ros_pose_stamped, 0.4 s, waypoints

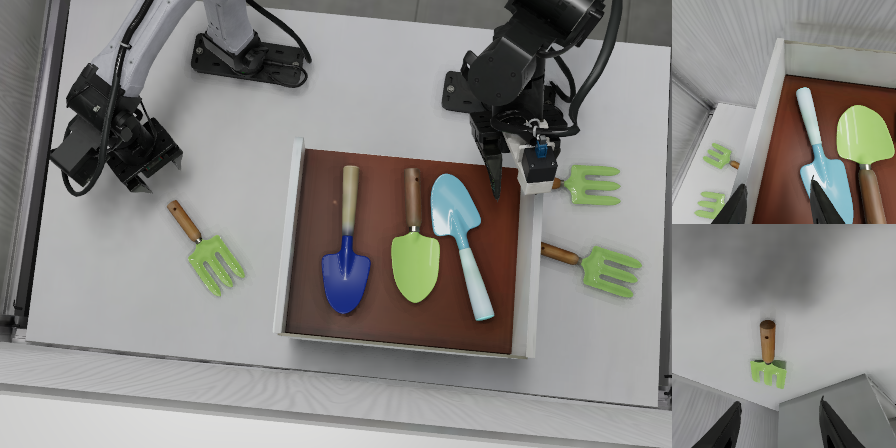R 256 -315 130, 20 23 -95, -76 66 0, 55. L 259 194 442, 76 21 -62, 25 -97 -1, 42. Camera 484 9 1367, -15 -2 -99, -16 99 0
right_pose: {position: {x: 0.2560, y: -0.3150, z: 0.1302}, orientation: {x: -0.410, y: 0.899, z: 0.066, w: 0.141}}
right_gripper: {position: 0.0549}
left_pose: {position: {x: 0.2589, y: 0.1945, z: 0.4420}, orientation: {x: -0.893, y: -0.112, z: -0.431, w: 0.061}}
left_gripper: {position: 0.0416}

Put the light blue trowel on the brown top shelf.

right_pose: {position: {x: 0.2563, y: -0.3152, z: 0.1304}, orientation: {x: -0.410, y: 0.899, z: 0.066, w: 0.141}}
right_gripper: {position: 0.0560}
left_pose: {position: {x: 0.1710, y: 0.2588, z: 0.4390}, orientation: {x: -0.877, y: -0.143, z: -0.459, w: 0.032}}
